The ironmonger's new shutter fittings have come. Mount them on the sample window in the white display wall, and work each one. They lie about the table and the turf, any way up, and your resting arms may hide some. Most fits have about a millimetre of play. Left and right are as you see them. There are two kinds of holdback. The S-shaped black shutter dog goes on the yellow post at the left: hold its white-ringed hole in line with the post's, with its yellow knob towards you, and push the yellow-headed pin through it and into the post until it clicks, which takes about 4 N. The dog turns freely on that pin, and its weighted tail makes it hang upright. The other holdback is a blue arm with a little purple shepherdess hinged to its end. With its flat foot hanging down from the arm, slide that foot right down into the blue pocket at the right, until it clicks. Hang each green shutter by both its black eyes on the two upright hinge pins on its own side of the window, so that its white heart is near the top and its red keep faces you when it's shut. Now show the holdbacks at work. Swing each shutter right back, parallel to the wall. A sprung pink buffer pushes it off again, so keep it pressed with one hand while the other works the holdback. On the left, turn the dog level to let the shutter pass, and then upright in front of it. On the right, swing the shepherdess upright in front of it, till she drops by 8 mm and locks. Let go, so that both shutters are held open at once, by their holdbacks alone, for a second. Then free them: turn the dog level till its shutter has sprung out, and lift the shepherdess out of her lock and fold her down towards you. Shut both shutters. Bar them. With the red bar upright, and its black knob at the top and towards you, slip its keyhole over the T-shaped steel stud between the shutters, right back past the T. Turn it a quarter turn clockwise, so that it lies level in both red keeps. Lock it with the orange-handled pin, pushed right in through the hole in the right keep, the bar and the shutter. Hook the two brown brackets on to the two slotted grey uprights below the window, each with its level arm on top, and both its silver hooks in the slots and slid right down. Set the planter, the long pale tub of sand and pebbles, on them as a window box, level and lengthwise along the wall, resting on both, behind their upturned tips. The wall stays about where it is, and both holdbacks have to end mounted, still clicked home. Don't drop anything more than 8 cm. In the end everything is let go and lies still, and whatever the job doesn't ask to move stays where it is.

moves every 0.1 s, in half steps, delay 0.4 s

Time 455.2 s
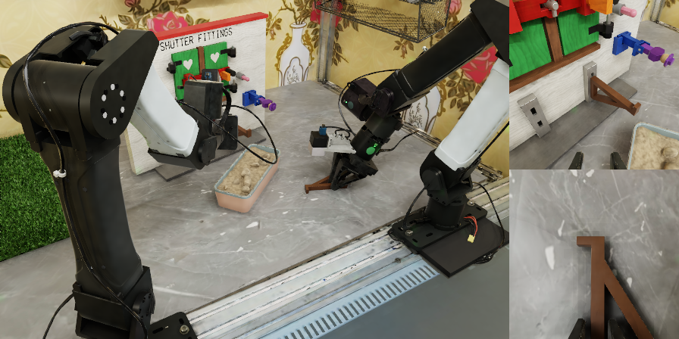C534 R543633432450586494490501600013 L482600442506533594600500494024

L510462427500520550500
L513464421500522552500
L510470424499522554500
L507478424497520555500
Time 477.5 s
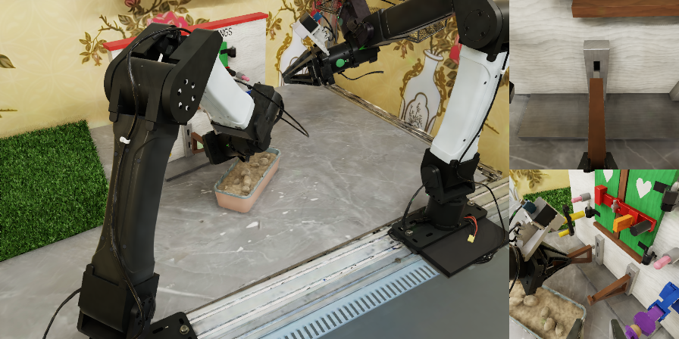C534 R517584466406535493493501600019 L474617449443549566577503564011

L506498506
L506498506
L506498506
L504500504
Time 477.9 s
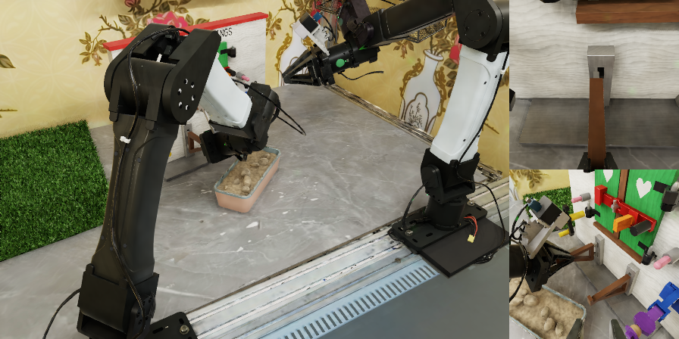C534 R517584466406535493493501600019 L472617450442549565576504565011

L504500504
L504500504
L504500504
L504500504
L504500504
L504500504
L504502502
L504502502
hold
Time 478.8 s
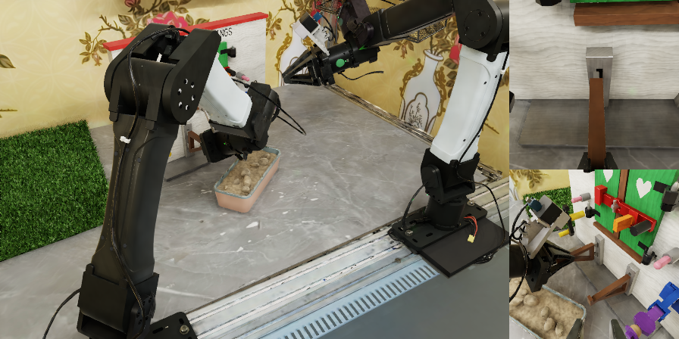C534 R517584466406535493493501600019 L472617450442548565576504565011

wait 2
L507504502503500494491
L511504506507498490491
L510504504506498492491
L510502504506498492491
L508500503504500493491
L508498503503500494491
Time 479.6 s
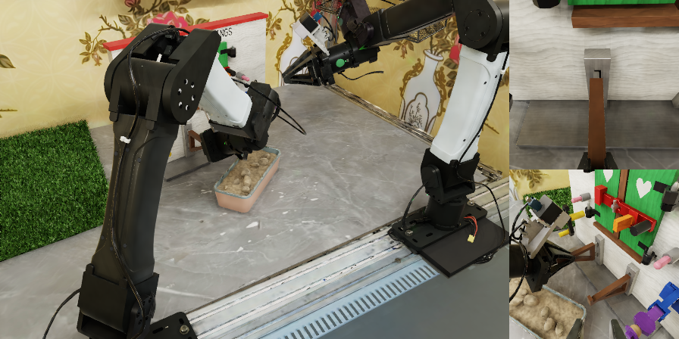C534 R517584466406535493493501600019 L472617450442548566576503565011

L507498502503500494491
L507498502
L506500500
L506500500
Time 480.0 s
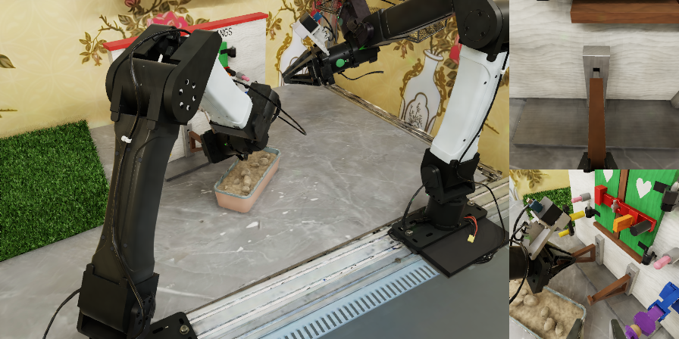C534 R517584466406535493493501600019 L473617451443549566576501565011

L506500500
L506500500
L506498500
L506498500
L506498500
L506498500
L506498500
L500498503
L494498506
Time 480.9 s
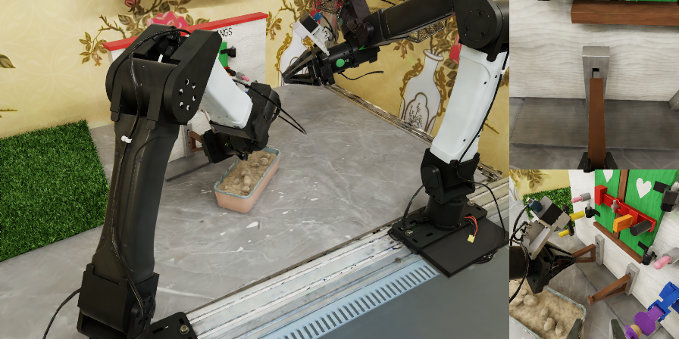C534 R517584466406535493493501600019 L473617451443549566576499566011

L488498508
L487496507
L488496508
L491496505
L494496503
L496496501
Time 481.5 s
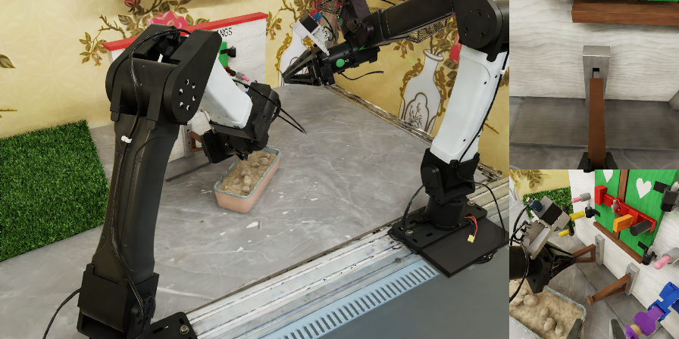C534 R517584466406535493493501600019 L473617451443549566575499566011

L496496501
L496496501
L496496501
L496496501
L496496501
L496496501
L497496500
hold
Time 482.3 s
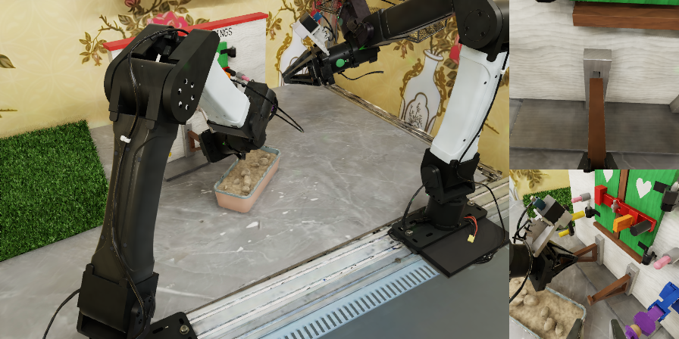C534 R517584466406535493493501600019 L472617452444549566575498566011

hold
L499496499
L499498499
hold
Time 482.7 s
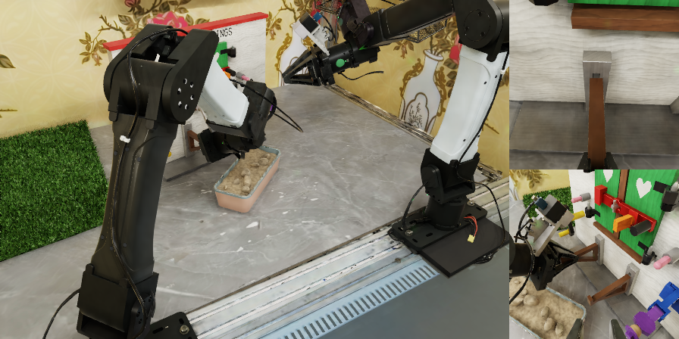C534 R517584466406535493493501600019 L471617452444550566576498565011

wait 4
L496498501
L496496504
L494496506
L493496507
L494496506
L496496504
L496496504
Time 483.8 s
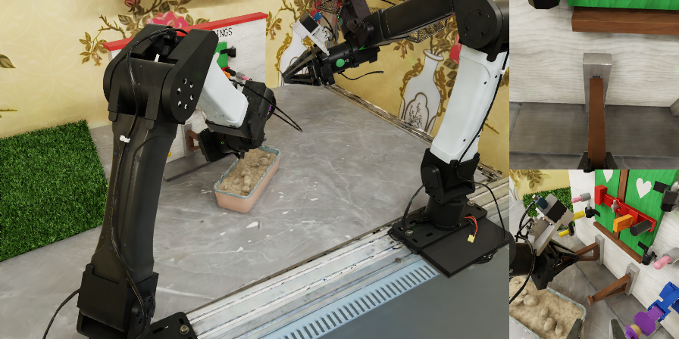C534 R517584466406535493493501600019 L471617452444549567576498565011

L496496504
L498504504
L498514504
L498514504
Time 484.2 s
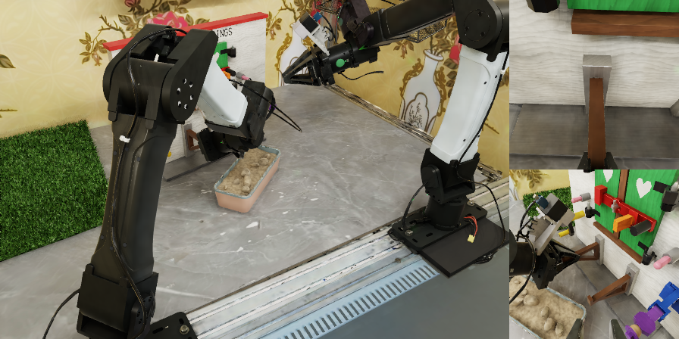C534 R517584466406535493493501600019 L471617453444549567576498565011

L500520503
L503524503
L504528502
L504528502
L504528502
L504520502
L506512500
L503510500
L503506500
L503506500
L503506500
L503506500
L503506500
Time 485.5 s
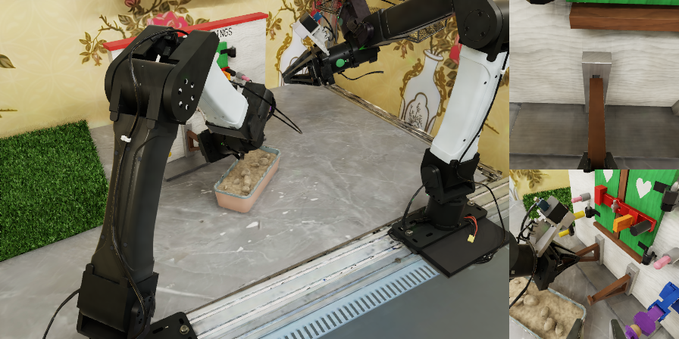C534 R517584466406535493493501600019 L471618453444549567576499565011

L503506500
L503506500
L503504500
L503502500
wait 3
L499500501500500500514
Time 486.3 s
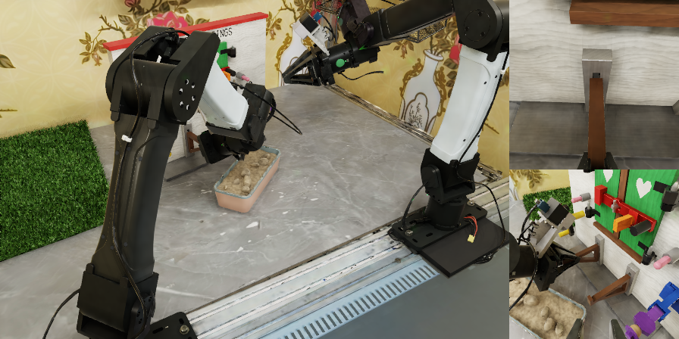C534 R517584466406535493493501600019 L471618453444549566576498565011

L493500501500498500513
L494500500500500500512
L494502500
L513490479
L531478457
L528478457
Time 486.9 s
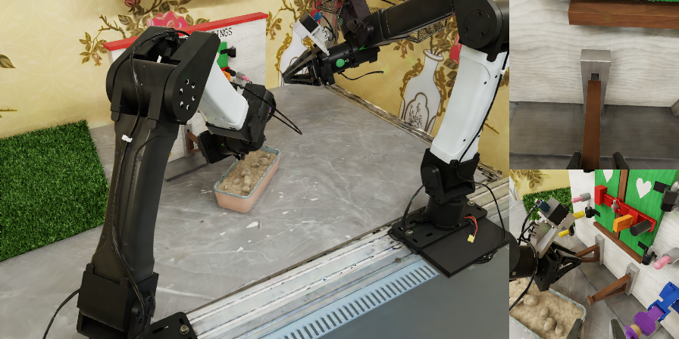C534 R517584466406535493493501600019 L471618453444549567576497565023

L534460443496500504500
L528442437497498506500
L530438433493510507500
L534446431487522510500
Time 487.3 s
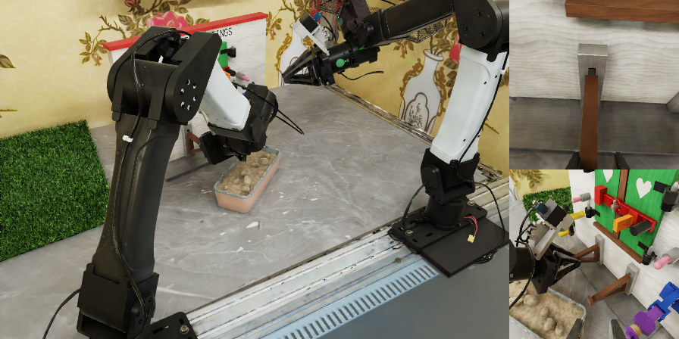C534 R517584466406535493493501600019 L476619451446550567577496564023

L527464438480532511500
L522480448474540514500
L525488457470546515500
L531490460469550513500
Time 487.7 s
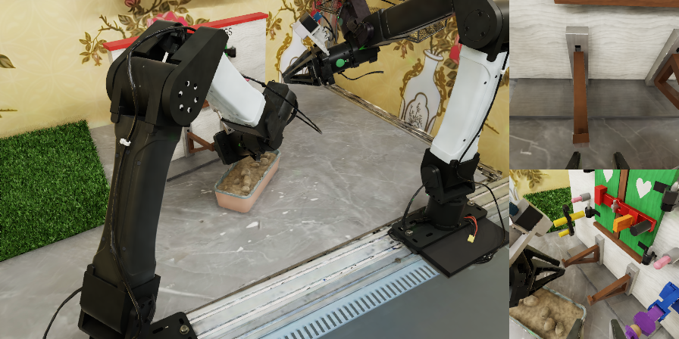C534 R517584466406535493493501600019 L482614445449551569579496561023

L536488463471552511500
L535488461471552511500
L533490460470552512500
L533492460470554512500
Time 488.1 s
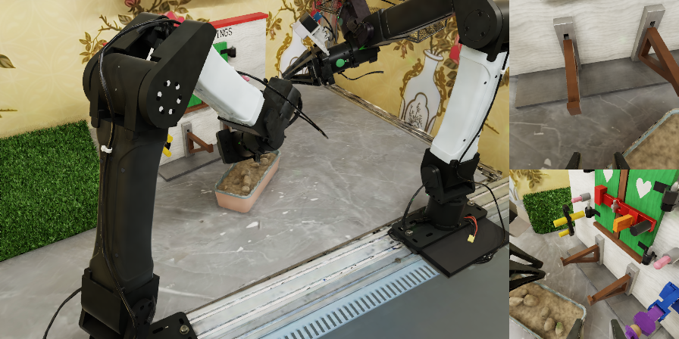C534 R517584466406535493493501600019 L487612438459556572588505547023

L534494457470554512500
L535494453470556512500
L534496451470556512500
L537494451470556512500
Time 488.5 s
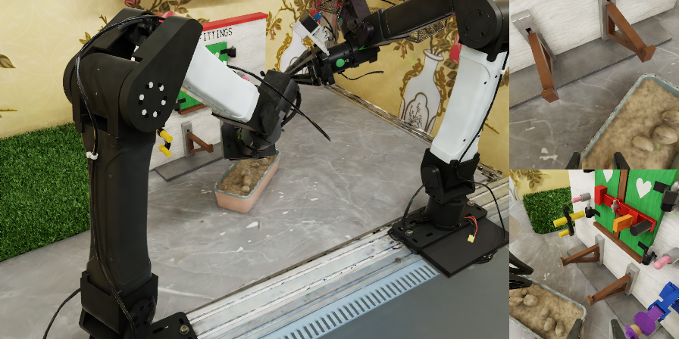C534 R517584466406535493493501600019 L492611435474564572596511524023

L536492454471554511500
L536486457474550508500
L532478467482542504500
L526482475487534504500
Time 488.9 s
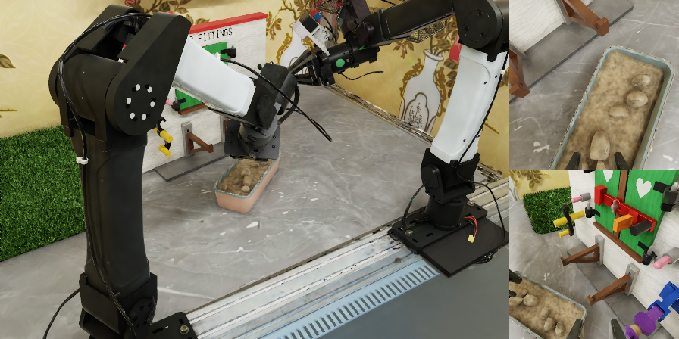C534 R517584466406535493493501600019 L498611431489573568599516499023

L522486479491528503500
L519488485493524501500
L519492488493520501500
L519494491494520503500
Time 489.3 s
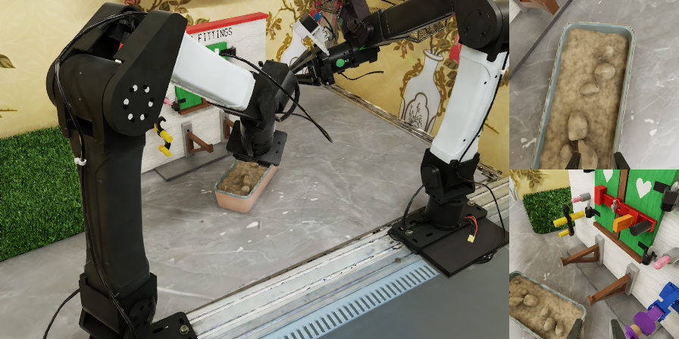C534 R517584466406535493493501600019 L502613427500581559596517476023

L516498490494518503500
L510500490494514503500
L507502490494510503500
L506500492496508504500
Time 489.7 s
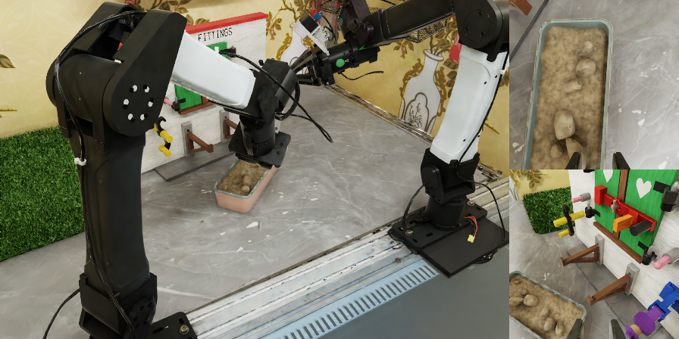C534 R517584466406535493493501600019 L505613426506582556593516466023

L503498492497506503500
L502496493497506503500
L502496493497506503500
L502496493497506503500
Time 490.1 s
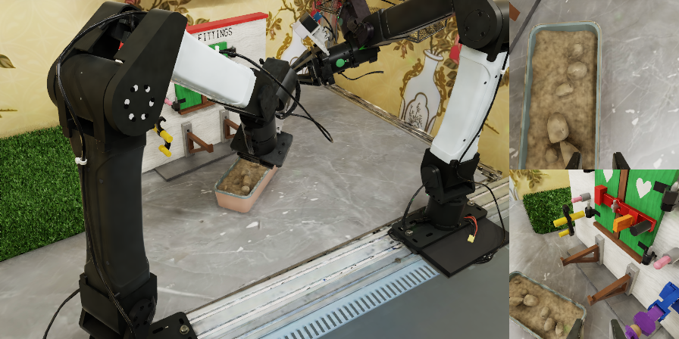C534 R517584466406535493493501600019 L506613425508583555592516463023

L502496493497504503500
L502496493
L502496493
L502496493
L500496492497504503500
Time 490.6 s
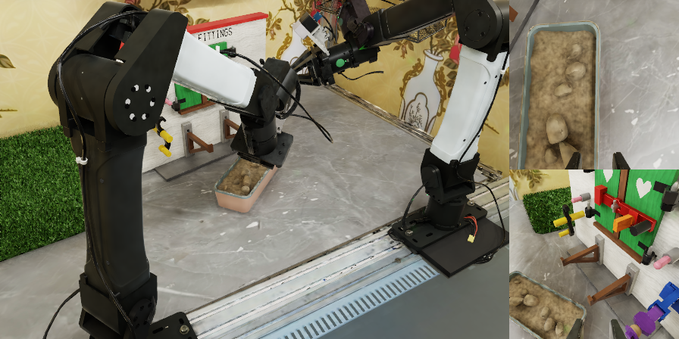C534 R517584466406535493493501600019 L506613425508583555591516462023

L502496493
L500498494
L502498496
L500496497
L500496497
L500496497
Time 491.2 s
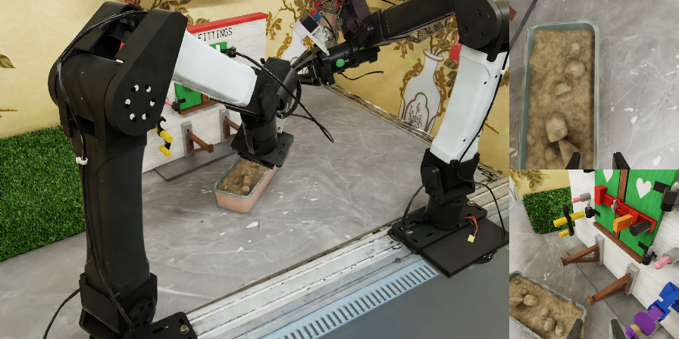C534 R517584466406535493493501600019 L507613425508584554591517462023

L500496497
L502496496
L501496499
L501496499
L501496499
L500514511501500499494
L499528523501500499494
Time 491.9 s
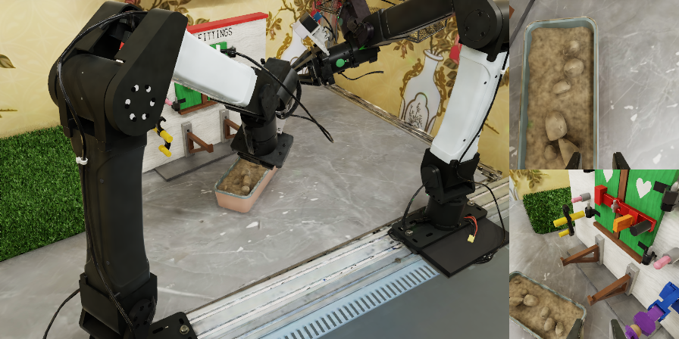C534 R517584466406535493493501600019 L506613424507584554591517461023

L498530524
L501534524
L498526527
L497520525504498496500
L497520523
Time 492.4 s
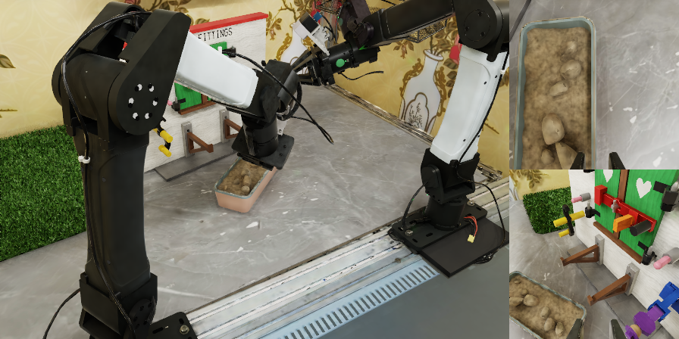C534 R517584466406535493493501600019 L507616425508584553590517460018

L497516523
L497516520
L497518520
L497516520
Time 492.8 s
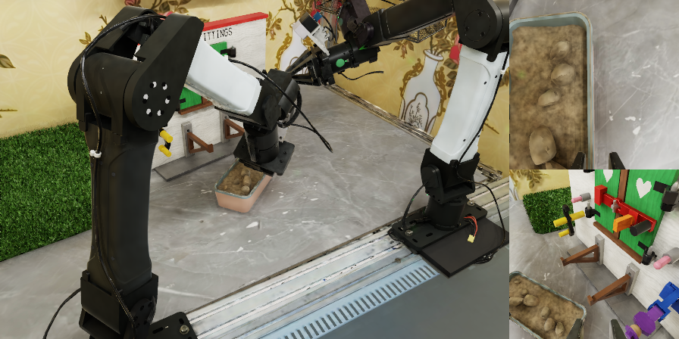C534 R517584466406535493493501600019 L508620427508585553590517460018

L498516521
L497512520
L497504517
L495498515
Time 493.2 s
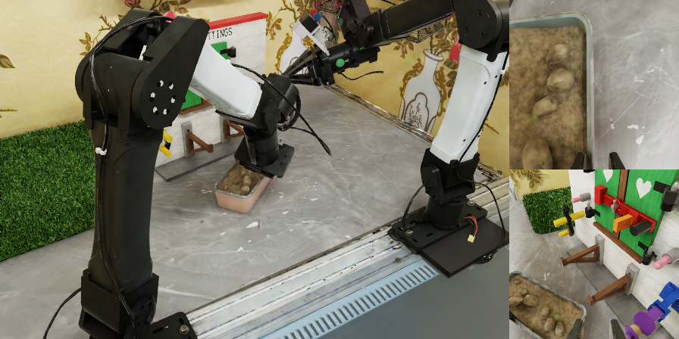C534 R517584466406535493493501600019 L508623429508585553590516460018

L497496514
L495498513
L495498513
L495498513
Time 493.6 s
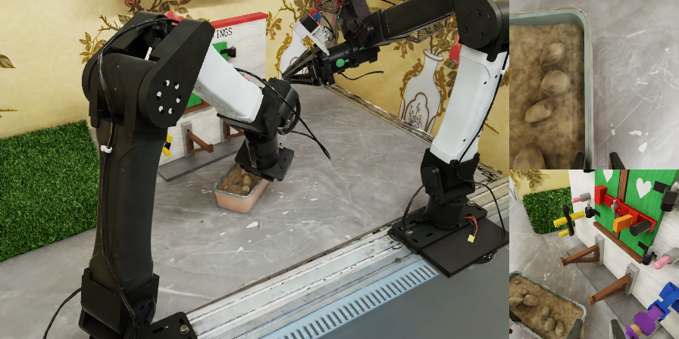C534 R517584466406535493493501600019 L508625430508585552590516460018

L494498511
L494498511
L494498511
L494498511
L494498511
L496500510
L500500506
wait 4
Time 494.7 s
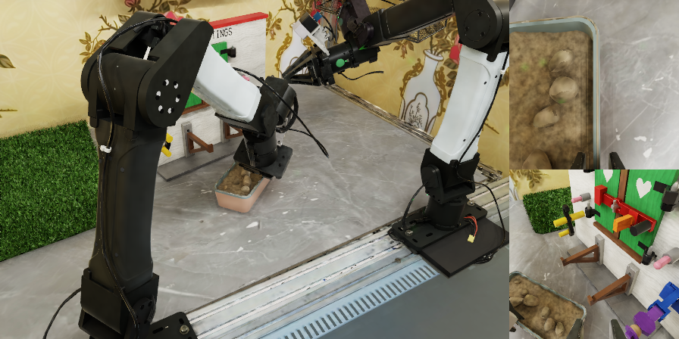C534 R517584466406535493493501600019 L507624431509584554591516461018

L501504501
L501506501
L500504503
hold
L501500501500500500483
L501500501500500500483
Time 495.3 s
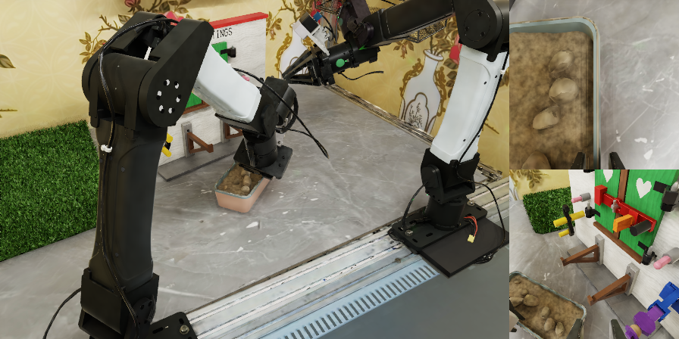C534 R517584466406535493493501600019 L507625432509584554591516461018

L500500500500500500495
hold
hold
hold
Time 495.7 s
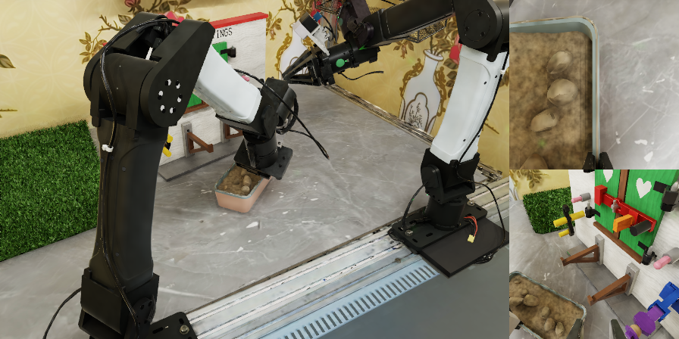C534 R517584466406535493493501600019 L508625432509584554591516461002

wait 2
L500494500
L500486500
L500480500
L499474499
L497468500
L497464500
L499464501
L497466503
